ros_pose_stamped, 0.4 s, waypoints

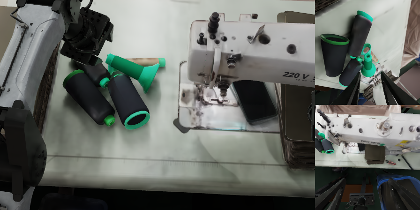R 273 -275 318, 50 -1 -86, 0 -100 1, 95. L 524 113 125, 28 -29 -91, 82 -42 39, 46. Camera -1 -4 849, 48 0 -88, 0 -100 0
right_pose: {position: {x: 0.2728, y: -0.2747, z: 0.3179}, orientation: {x: 0.965, y: 0.002, z: 0.261, w: 0.006}}
right_gripper: {position: 0.0946}
left_pose: {position: {x: 0.5242, y: 0.1127, z: 0.1250}, orientation: {x: 0.841, y: 0.499, z: 0.048, w: 0.203}}
left_gripper: {position: 0.0462}

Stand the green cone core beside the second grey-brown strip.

left_pose: {position: {x: 0.5428, y: 0.0876, z: 0.0597}, orientation: {x: 0.831, y: 0.523, z: 0.022, w: 0.185}}
left_gripper: {position: 0.0448}
